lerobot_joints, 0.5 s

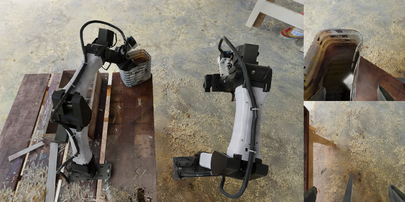R joints -14 78 99 -83 -6 -11, 279 -308 301, 48 0 -88, -2 -100 -1, 92. L joints -14 120 117 -50 30 33, 497 52 214, 39 -60 -70, -84 -54 0, 63. Camera -90 -29 866, 47 -2 -88, -4 -100 0
{"right_j1.pos": -13.8, "right_j2.pos": 78.0, "right_j3.pos": 98.7, "right_j4.pos": -83.5, "right_j5.pos": -6.3, "right_j6.pos": -10.9, "right_grip.pos": 100, "left_j1.pos": -13.9, "left_j2.pos": 119.5, "left_j3.pos": 116.9, "left_j4.pos": -50.4, "left_j5.pos": 29.8, "left_j6.pos": 33.3, "left_grip.pos": 69}

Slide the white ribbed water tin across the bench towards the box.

{"right_j1.pos": -13.8, "right_j2.pos": 78.0, "right_j3.pos": 98.7, "right_j4.pos": -83.5, "right_j5.pos": -6.3, "right_j6.pos": -10.9, "right_grip.pos": 100, "left_j1.pos": -14.6, "left_j2.pos": 121.1, "left_j3.pos": 117.2, "left_j4.pos": -51.1, "left_j5.pos": 28.0, "left_j6.pos": 32.1, "left_grip.pos": 67}
